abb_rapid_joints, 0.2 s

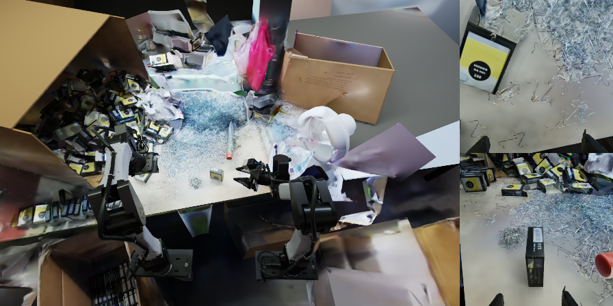R joints 6 104 36 33 -65 -31, 332 -43 94, 26 94 -24, 96 -27 -2, 41. L joints 18 101 80 -66 9 14, 327 315 115, 12 -12 -99, 7 -99 13, 68. Camera -92 -6 978, 51 0 -86, 2 -100 1
T_ROB_R: MoveAbsJ [5.5,103.9,35.6,33.3,-64.9,-31.0], vmax, fine, tool0;
T_ROB_R: g_MoveTo 40.9;
T_ROB_L: MoveAbsJ [18.4,100.6,80.3,-65.6,8.9,14.0], vmax, fine, tool0;
T_ROB_L: g_MoveTo 67.7;

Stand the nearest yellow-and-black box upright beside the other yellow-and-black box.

T_ROB_R: MoveAbsJ [5.2,103.0,35.7,32.9,-65.8,-31.3], vmax, fine, tool0;
T_ROB_R: g_MoveTo 41.8;
T_ROB_L: MoveAbsJ [24.7,101.6,82.3,-63.3,11.7,35.8], vmax, fine, tool0;
T_ROB_L: g_MoveTo 67.2;
